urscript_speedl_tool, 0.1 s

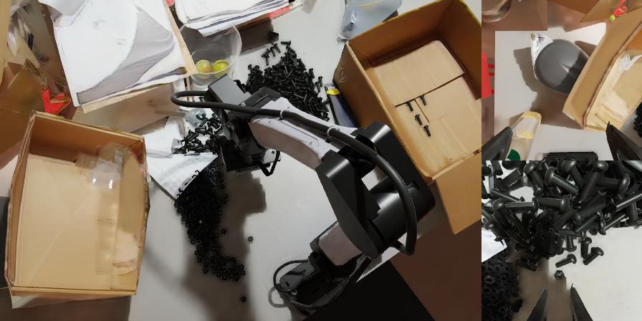R 12 898 322, -5 100 5, 97 3 25, 19. L -399 629 77, -22 90 37, 84 -2 54, 92. Camera 932, 0 94 34, 100 0 0

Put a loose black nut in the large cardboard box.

speedl(in_tool([0.000, 0.000, 0.000, 0.00, 0.00, 0.00]), a=5) # right
rq_move(201) # right
speedl(in_tool([0.000, 0.000, 0.000, 0.00, 0.00, 0.00]), a=5) # left
rq_move(0) # left
